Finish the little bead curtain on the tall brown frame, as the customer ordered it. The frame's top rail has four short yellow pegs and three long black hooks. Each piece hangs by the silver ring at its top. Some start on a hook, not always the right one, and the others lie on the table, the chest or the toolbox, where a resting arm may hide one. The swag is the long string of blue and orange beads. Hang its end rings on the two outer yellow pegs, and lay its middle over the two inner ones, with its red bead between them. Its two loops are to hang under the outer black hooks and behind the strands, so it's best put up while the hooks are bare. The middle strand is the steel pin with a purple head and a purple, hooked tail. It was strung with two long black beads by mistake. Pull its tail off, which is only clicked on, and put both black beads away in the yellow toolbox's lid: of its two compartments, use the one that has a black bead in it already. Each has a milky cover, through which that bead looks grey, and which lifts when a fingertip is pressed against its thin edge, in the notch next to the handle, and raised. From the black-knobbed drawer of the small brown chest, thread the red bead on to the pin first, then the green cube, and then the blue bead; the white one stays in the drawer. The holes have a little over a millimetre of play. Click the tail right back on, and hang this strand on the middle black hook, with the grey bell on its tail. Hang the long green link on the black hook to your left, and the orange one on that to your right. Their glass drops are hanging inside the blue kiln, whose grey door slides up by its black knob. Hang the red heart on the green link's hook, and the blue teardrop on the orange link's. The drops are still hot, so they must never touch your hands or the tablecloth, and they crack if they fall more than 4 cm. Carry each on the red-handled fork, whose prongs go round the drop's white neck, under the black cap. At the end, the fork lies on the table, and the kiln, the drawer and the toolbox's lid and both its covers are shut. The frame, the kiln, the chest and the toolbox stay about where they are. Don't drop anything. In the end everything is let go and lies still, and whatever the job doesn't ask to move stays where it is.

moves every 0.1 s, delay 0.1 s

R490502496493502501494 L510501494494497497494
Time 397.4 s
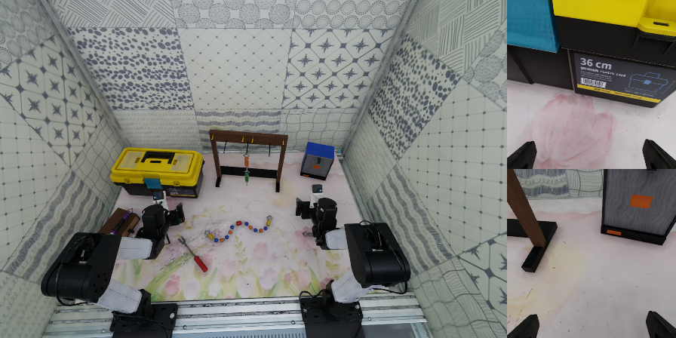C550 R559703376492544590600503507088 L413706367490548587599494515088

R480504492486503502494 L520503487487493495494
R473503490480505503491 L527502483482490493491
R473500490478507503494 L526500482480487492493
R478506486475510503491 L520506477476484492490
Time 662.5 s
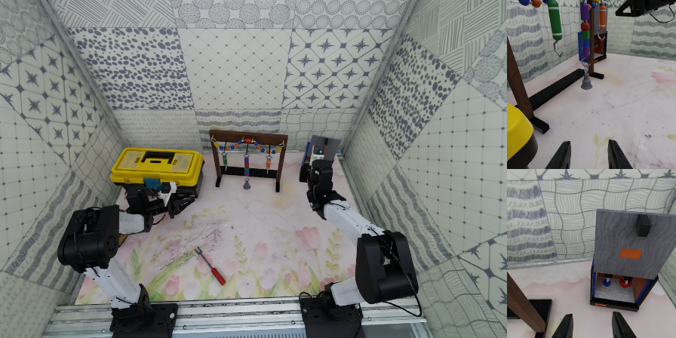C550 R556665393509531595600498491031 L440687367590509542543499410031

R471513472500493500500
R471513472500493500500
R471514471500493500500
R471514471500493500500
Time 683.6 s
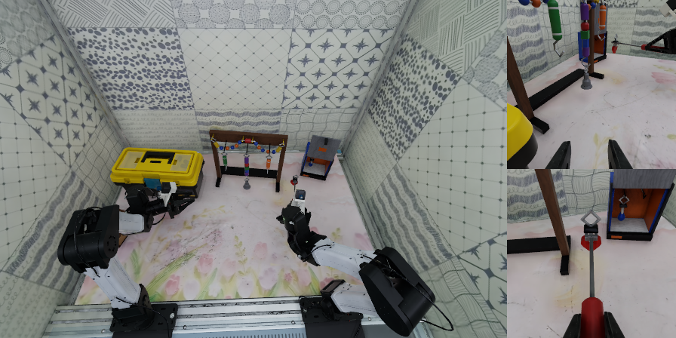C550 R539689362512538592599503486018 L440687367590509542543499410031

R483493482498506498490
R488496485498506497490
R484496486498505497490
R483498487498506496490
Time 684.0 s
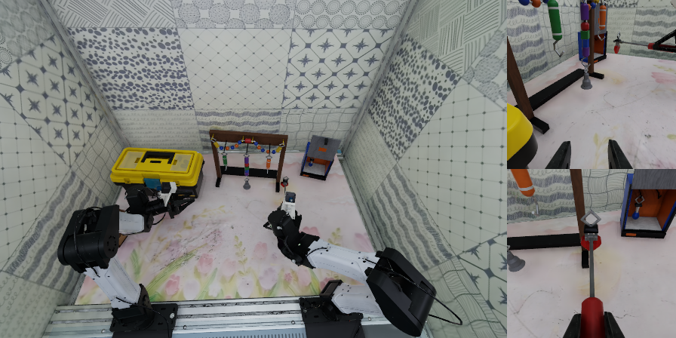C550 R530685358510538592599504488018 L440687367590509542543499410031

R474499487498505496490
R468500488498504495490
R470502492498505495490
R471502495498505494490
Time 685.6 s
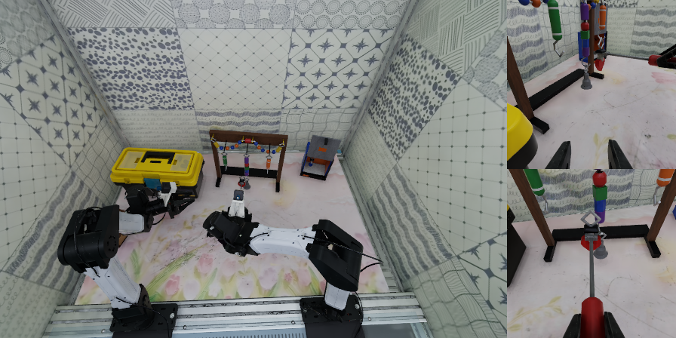C550 R486682356504542591600507493018 L440687367590509542543499410031

R483504501501503492490
R481504501501503493490
R484506500500503492490
R482506501501503492490
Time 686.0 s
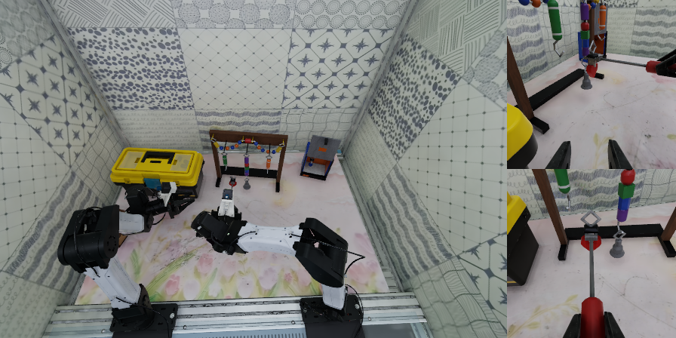C550 R476682357502542591600507494018 L440687367590509542543499410031

R486507503501503491490
R493508505501503491490
R498507507501503491490
R502507506501503491490
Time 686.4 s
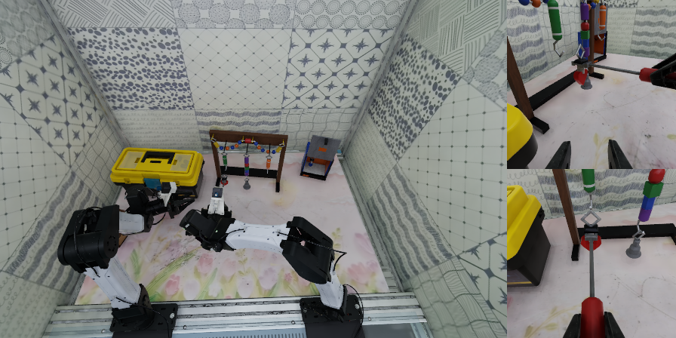C550 R468682358501542591600508495018 L440687367590509542543499410031

R506507507501503491490
R508508508500503490490
R509508509500503490490
R509508511500503491490
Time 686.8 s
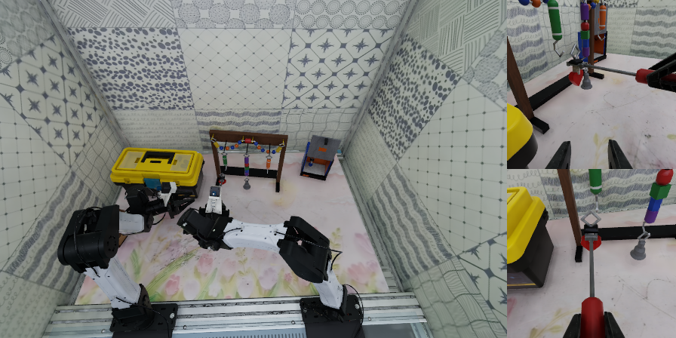C550 R466682359501542591600508495018 L440687367590509542543499410031

R510508512500503491490
R508509510500502491490
R506509507500502492490
R505509504500501493490
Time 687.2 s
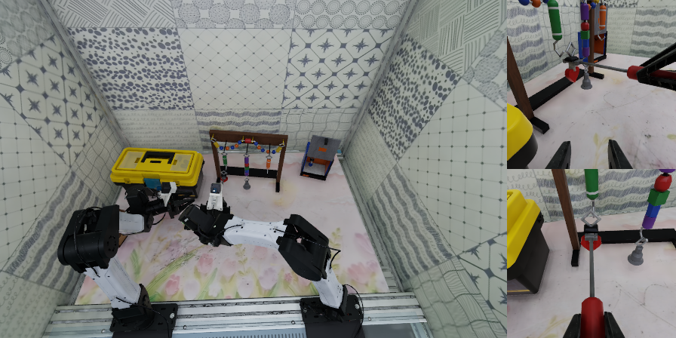C550 R468681362503541591600506494018 L440687367590509542543499410031

R504508502500501493490
R505508502500502494490
R505509502500502494490
R505508502500502494490
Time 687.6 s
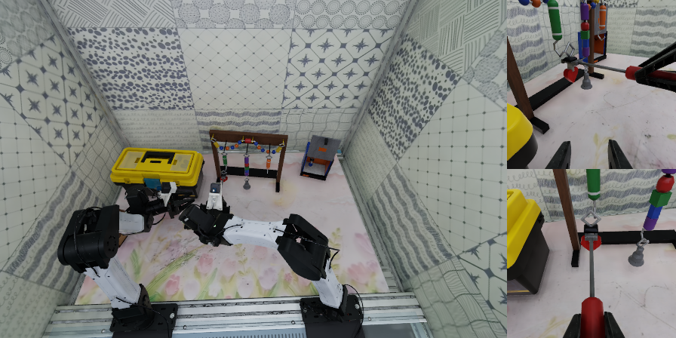C550 R467682362503541591600505494018 L440687367590509542543499410031

R506505501500502495490
R506500501500502496490
R505497500501502498490
R503497500
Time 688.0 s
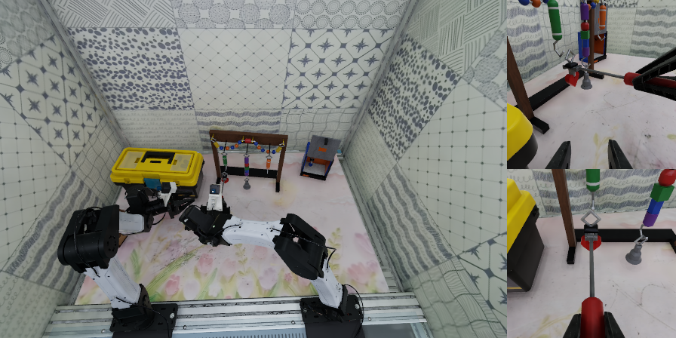C550 R468684363506542591600501493018 L440687367590509542543499410031

R502499500
hold
hold
hold
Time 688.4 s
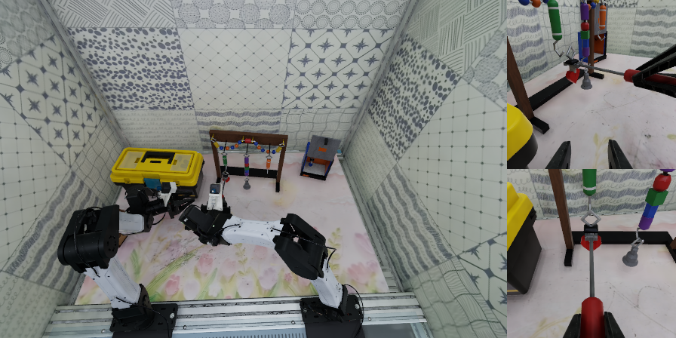C550 R469683363507541591600500492018 L440687367590509542543499410031

hold
R499500501
R498499503
R498499505
R498500507500501501490
R498501508
R498503508500501501490
R498503507
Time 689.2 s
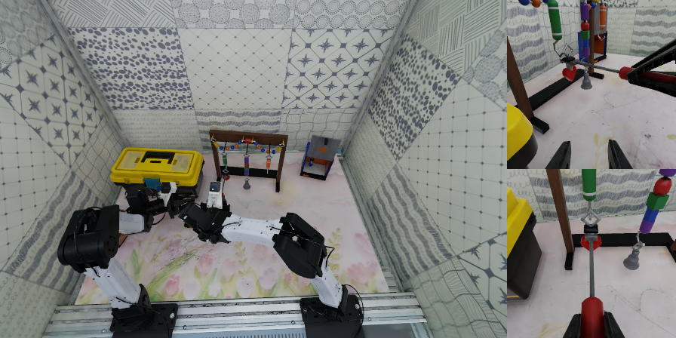C550 R468683365508540591600501491018 L440687367590509542543499410031

R498503507
R497502507500501501490
R496502507
R496501505
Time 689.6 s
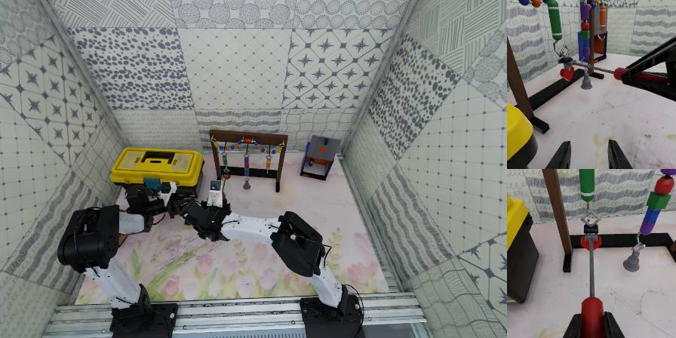C550 R468684367509540591599501490018 L440687367590509542543499410031

R498502502
hold
hold
R499502501
R499501501
R499502500
R499501500
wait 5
R498503502
R498505504500500500490
R498505504
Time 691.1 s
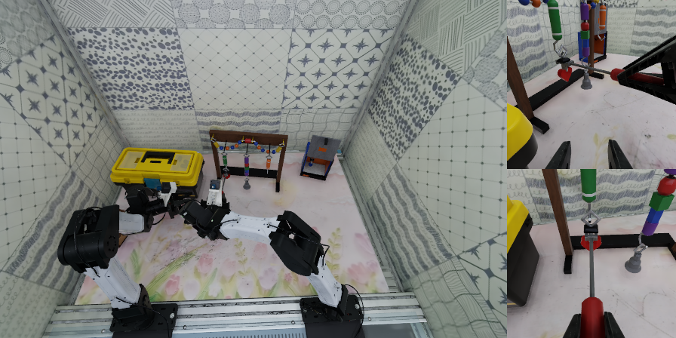C550 R468684368510540591599501489018 L440687367590509542543499410031

R498505504499500500490
R498505504499500500490
R498505503499500499490
R499508502
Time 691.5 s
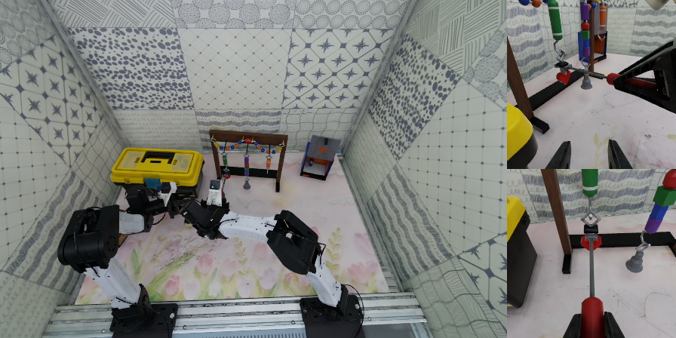C550 R468686369511540591599501488018 L440687367590509542543499410031

R499507500
R499504500
R499502500
hold
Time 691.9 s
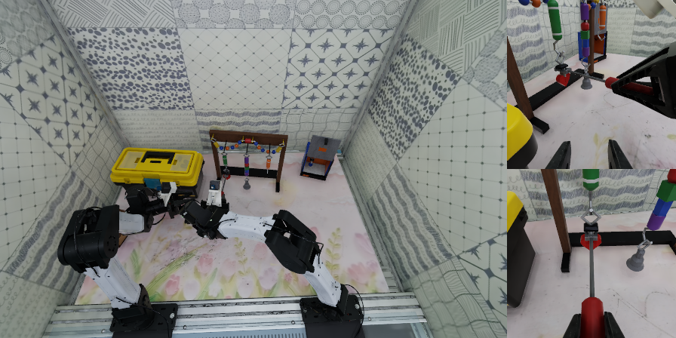C550 R468688370511541591599499488018 L440687367590509542543499410031

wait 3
R499501501
R498501496
R498501491499498499490
R498500491
R500500489
R500500486499497499490
R500500484499497498490
R501500482499496498490
R501496483499496499490
R502495482499496499490
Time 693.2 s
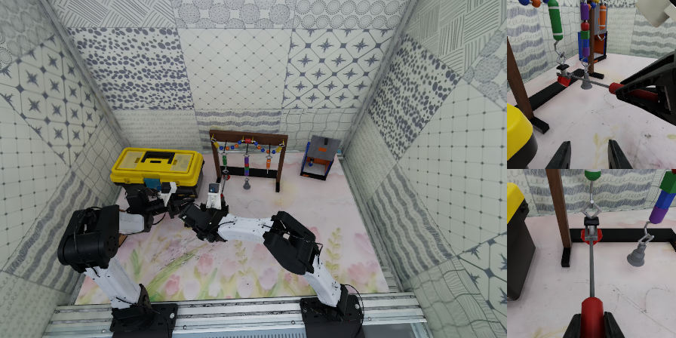C550 R467690367510541591599498490018 L440687367590509542543499410031

R503494484498497498490
R502495486498497499490
R503495488498498499490
R504495489
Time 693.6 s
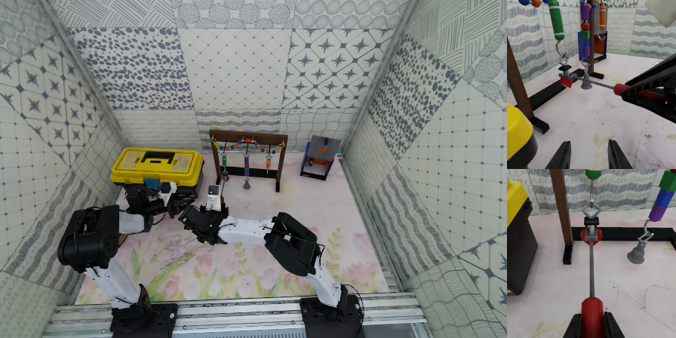C550 R467689366509541591600498491018 L440687367590509542543499410031

R504495489
R504495489
R503495491
R501497495
R500498498
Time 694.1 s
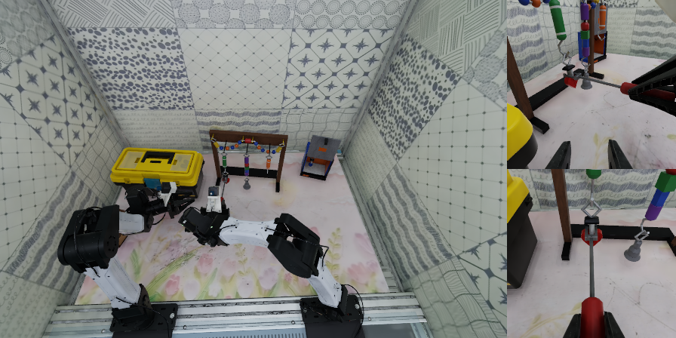C550 R468689363508542590600496493018 L440687367590509542543499410031

hold
hold
hold
R500498501
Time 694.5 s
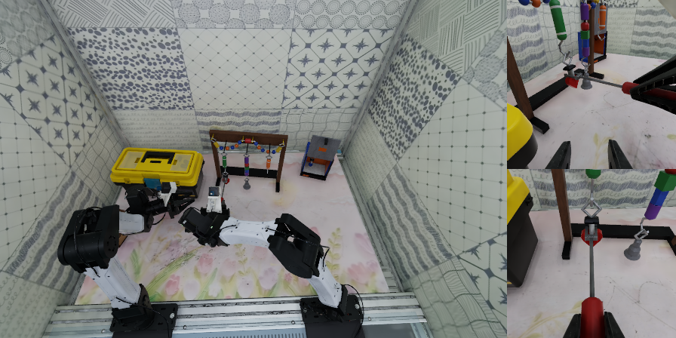C550 R468688363508543590600496493018 L440687367590509542543499410031

R500497501
R500496501
R500495501501500501490
R500494500
R500494499
R500495497501499501490
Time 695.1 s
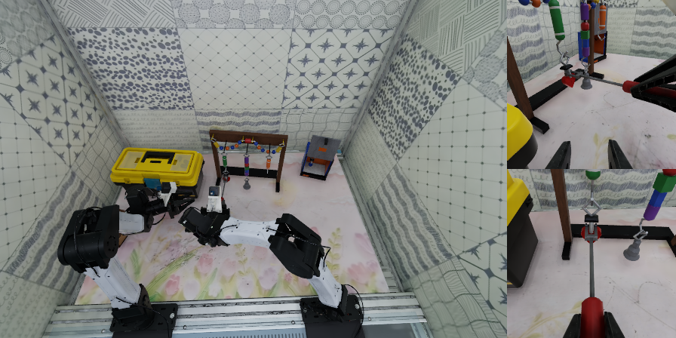C550 R468688363508543590600497493018 L440687367590509542543499410031

R500497494
R500497492501498500490
R498496492
R498496495
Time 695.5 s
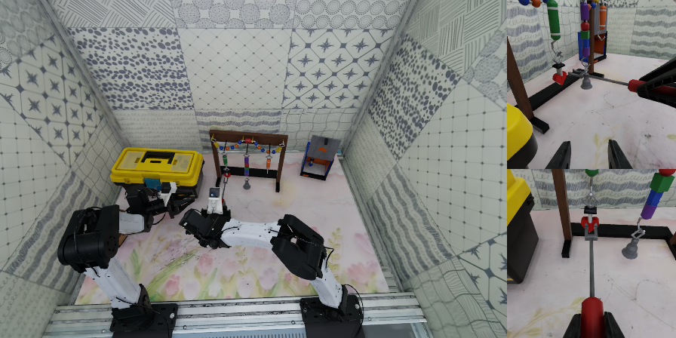C550 R469687360507543590600496494018 L440687367590509542543499410031

R498496499
R499497501
R499497502
R499497502
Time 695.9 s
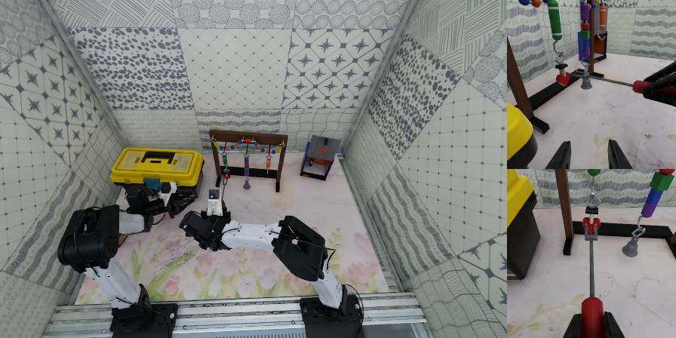C550 R469687359506543590600496495018 L440687367590509542543499410031

R499497502
R499497502
R499497502
R500497501
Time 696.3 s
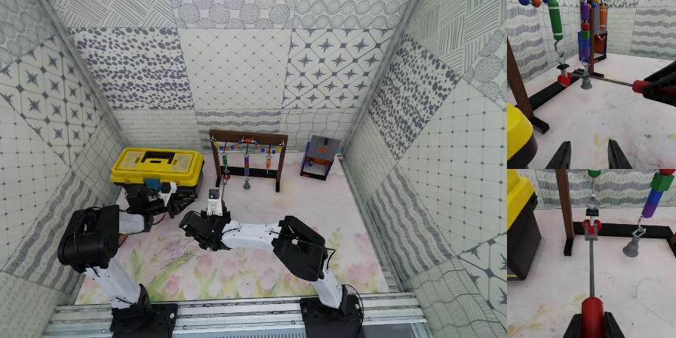C550 R469687359506543590600497495018 L440687367590509542543499410031

R500498501
R501498501
R501498501
hold
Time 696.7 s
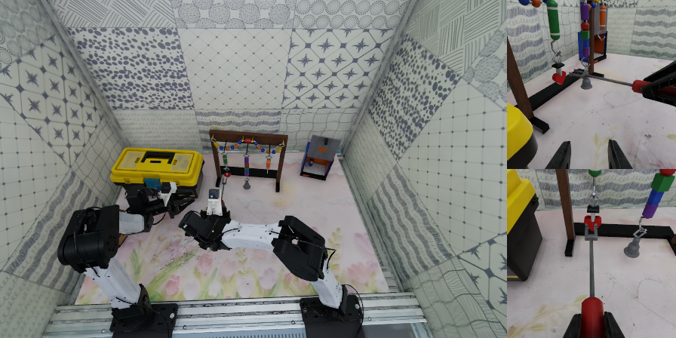C550 R468687359506542590600497495018 L440687367590509542543499410031

hold
hold
hold
hold
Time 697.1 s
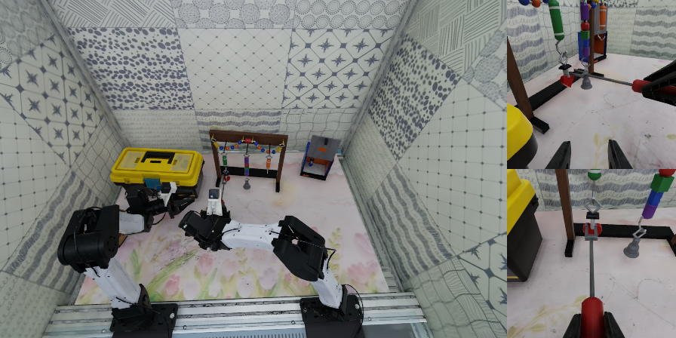C550 R468687359506542590600497495018 L440687367590509542543499410031

hold
hold
hold
hold
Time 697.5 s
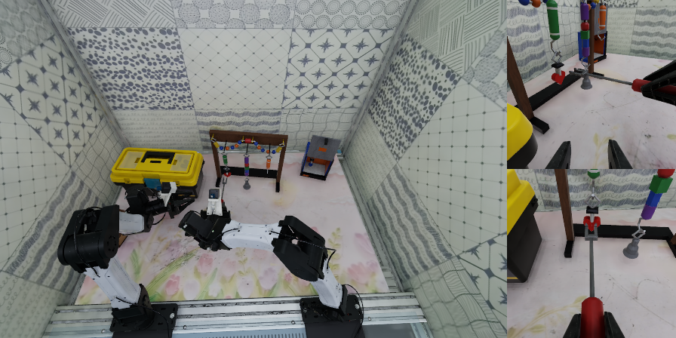C550 R468687360506542591600497495018 L440687367590509542543499410031

hold
hold
hold
hold
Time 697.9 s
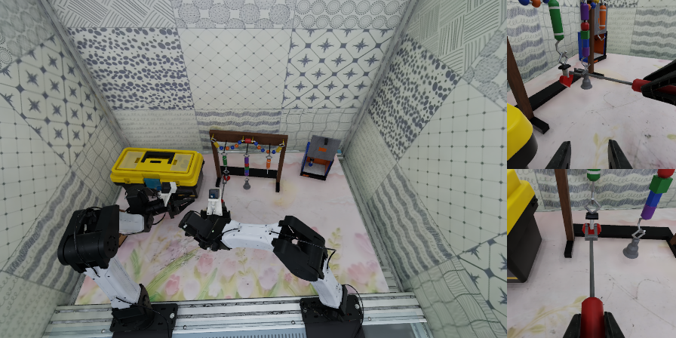C550 R468687360506542591600497495018 L440687367590509542543499410031

hold
hold
hold
hold
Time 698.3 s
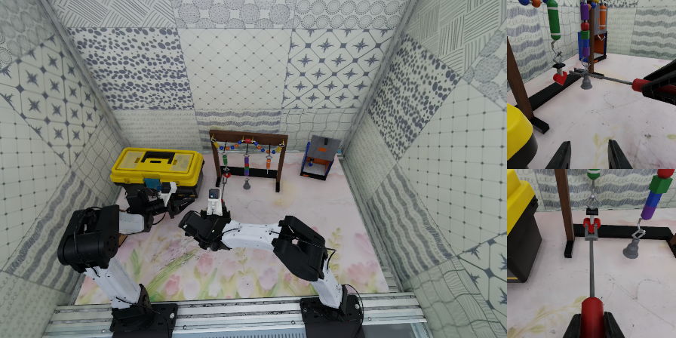C550 R468686360506542591600497495018 L440687367590509542543499410031

hold
hold
hold
hold
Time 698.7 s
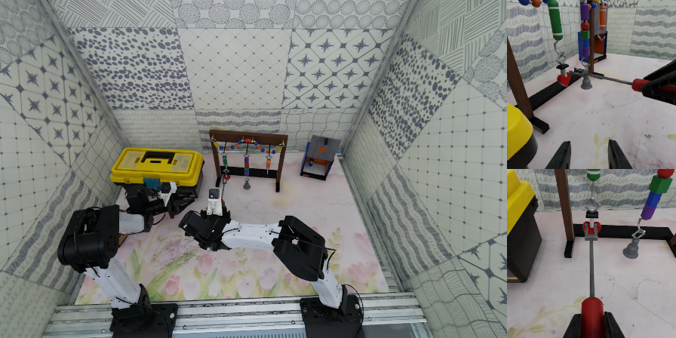C550 R468686360506542591600497495018 L440687367590509542543499410031

hold
hold
hold
hold
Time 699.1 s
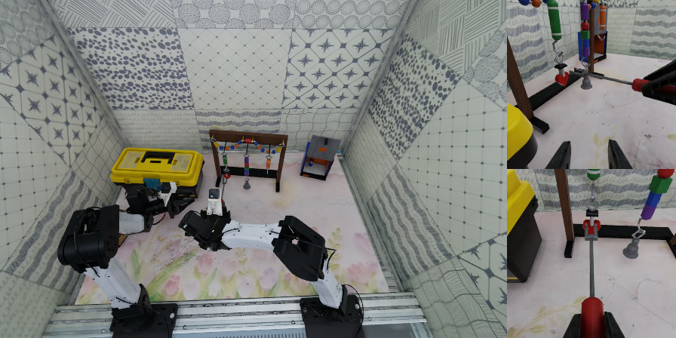C550 R468686360506542591600497495018 L440687367590509542543499410031

hold
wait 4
R508502489
R516503479
R530506476500502499490
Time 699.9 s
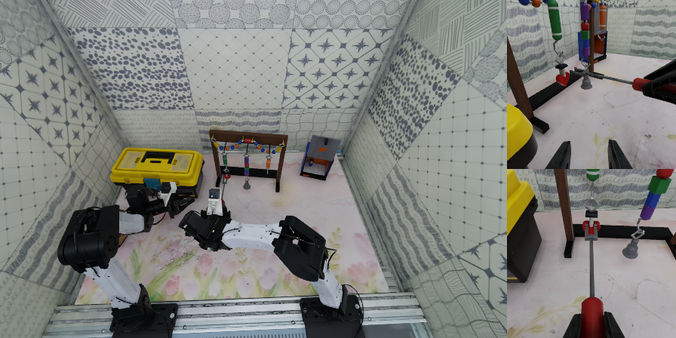C550 R470686359506542591600497495018 L440687367590509542543499410031

R536508478
R536510484500503501490
R539512491501504501490
R540511496501504502490
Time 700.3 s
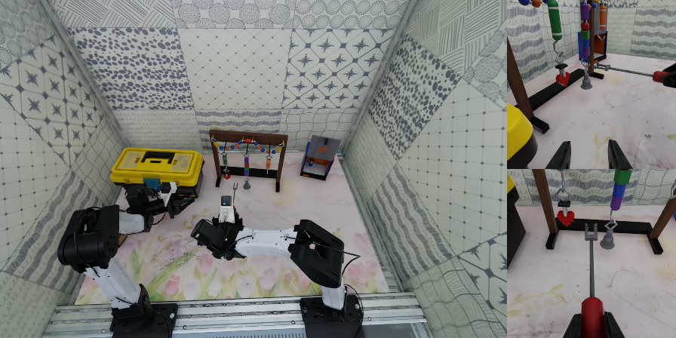C550 R481687352507542590600495494018 L440687367590509542543499410031

R537511498501504502490
R539510504501504502490
R538510507501503502490
R540512508501502501490
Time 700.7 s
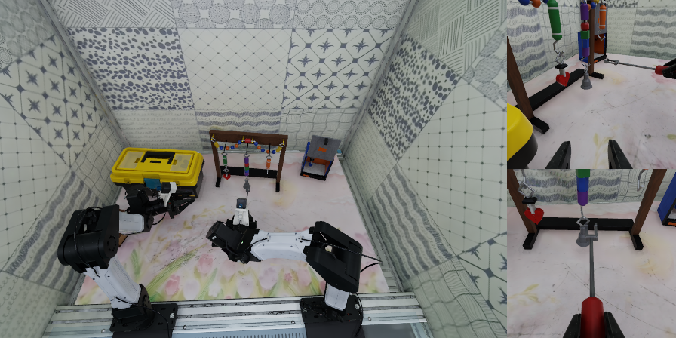C550 R494689352511541590599497490018 L440687367590509542543499410031

R539513510500502501490
R536514511
R534514512499499502490
R533515512499498502490
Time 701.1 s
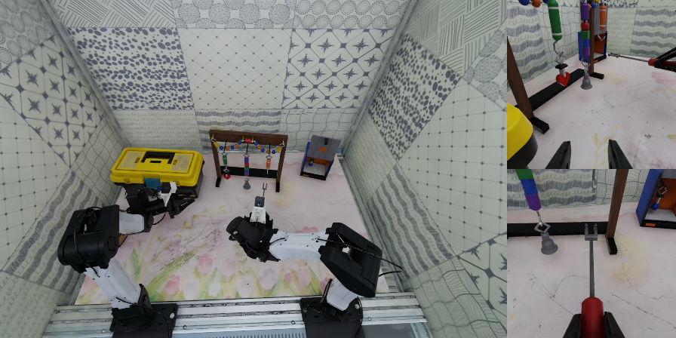C550 R510691356517540590599497483018 L440687367590509542543499410031

R532514513499498502490
R530514513500497502490
R530513513500497502490
R530513513500497503490
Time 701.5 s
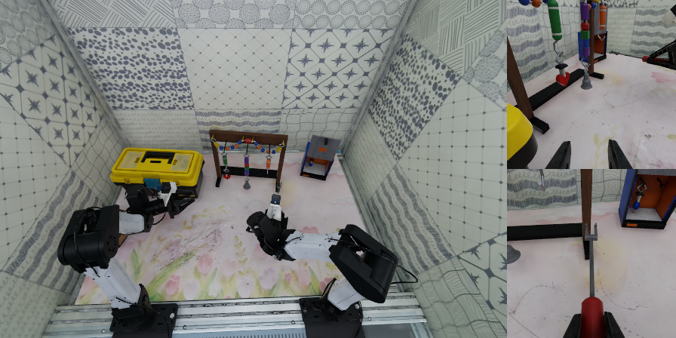C550 R524694360521540589598497479018 L440687367590509542543499410031

R528511513500496503490
R528510514500496503490
R528511514500495503490
R528511515501495503490
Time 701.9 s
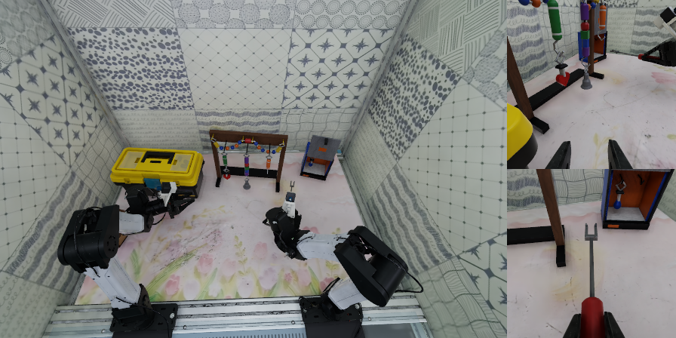C550 R538697364524540588597497475018 L440687367590509542543499410031

R527511517501495503490
R525510520501494502490
R521510522501494502490
R519515525500493502490
